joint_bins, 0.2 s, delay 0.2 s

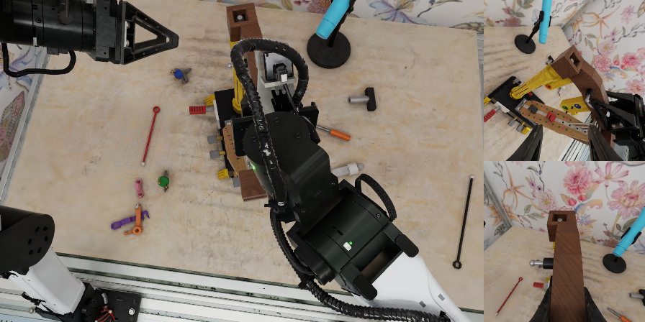R joints 49 92 92 -24 28 13, 374 6 350, 88 30 -36, 31 -95 -2, 25. L joints -4 117 148 -87 53 0, 407 139 387, 28 -82 -50, -49 -57 66, 44. Camera 159 1 764, 25 4 -97, 13 -99 -1

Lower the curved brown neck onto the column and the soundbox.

128 127 123 132 128 128 0 128 128 128 128 128 128 122
